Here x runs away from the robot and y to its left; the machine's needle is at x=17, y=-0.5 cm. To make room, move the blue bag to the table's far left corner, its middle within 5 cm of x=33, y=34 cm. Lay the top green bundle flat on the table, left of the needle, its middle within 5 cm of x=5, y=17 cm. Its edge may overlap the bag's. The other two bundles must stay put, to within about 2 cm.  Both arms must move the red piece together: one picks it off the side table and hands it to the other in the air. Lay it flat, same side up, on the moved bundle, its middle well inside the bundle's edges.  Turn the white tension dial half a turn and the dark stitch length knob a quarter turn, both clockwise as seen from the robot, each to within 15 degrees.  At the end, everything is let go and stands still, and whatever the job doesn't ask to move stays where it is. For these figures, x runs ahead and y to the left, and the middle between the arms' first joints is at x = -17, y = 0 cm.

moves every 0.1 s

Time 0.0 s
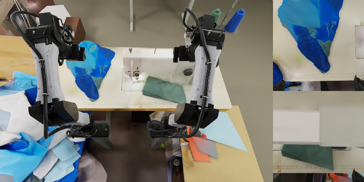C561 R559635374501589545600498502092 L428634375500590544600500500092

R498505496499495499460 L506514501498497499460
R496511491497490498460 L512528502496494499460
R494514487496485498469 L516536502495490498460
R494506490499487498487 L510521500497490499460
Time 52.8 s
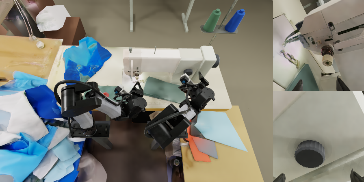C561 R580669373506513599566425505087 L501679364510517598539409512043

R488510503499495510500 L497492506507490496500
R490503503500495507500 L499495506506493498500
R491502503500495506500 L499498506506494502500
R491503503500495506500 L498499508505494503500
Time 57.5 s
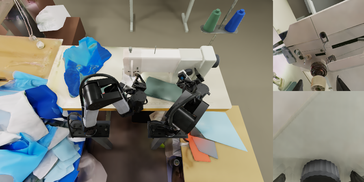C561 R576671381501508600571430505087 L503677375500505600535406505044

hold
hold
hold
R501499500500500500460 L499500498500500500460
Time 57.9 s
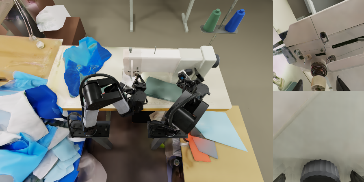C561 R576671381501508600571430505077 L503677375500505600535406505032

R502498500500500500460 L498501497500500500460
R502497500501499500460 L498500497500501500480
R499500500500499500460 L498500497500501500480
R499500500500498500460 L498500497500501500480
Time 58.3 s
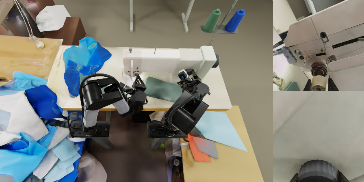C561 R577670381502508600571430504050 L503677375500505600535406505021

R499500500500498500460 L498501497
L498500497
L498500497
L498501497
L497501498
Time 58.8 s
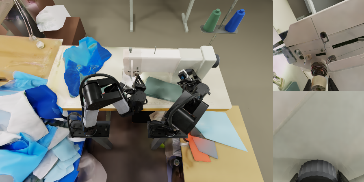C561 R577670381502508600571430505050 L503677375500505600535406504021

L497501498
L497501498
L497501498
R499500500500499506490 L497501498500500514490
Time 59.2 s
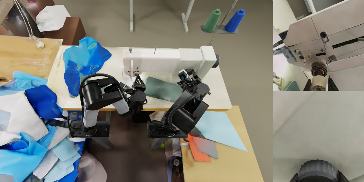C561 R577670381501508600571430505050 L503677375501505600535407504021

R499500500500500513490 L497501498501500527490
R499500500501501523490 L497501498501501547490
R499500500501502530490 L497500498502501561490
R499500500501502535490 L497500498502501571490
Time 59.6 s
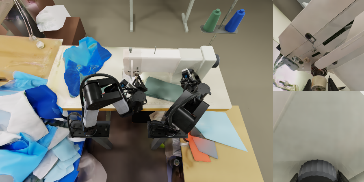C561 R577670381500508600584446505050 L504677375501505600571429503021

R499500500501503537490 L497500498502501575490
R499500500501504539490 L498499499502501577490
R499500500501505540490 L498499499502502578490
R500500500501505540490 L499499499502502578490
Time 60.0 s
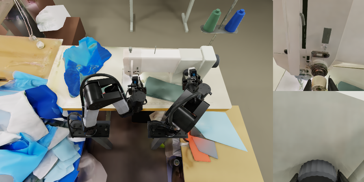C561 R577670381499509600598479503050 L504678375500506600600496500020

R500500500501505541490 L499498498502502579490
R500500500501505541490 L500498498502502579490
R500500500501505541490 L500499499502503579490
R500500500501506540490 L501499498502503578490
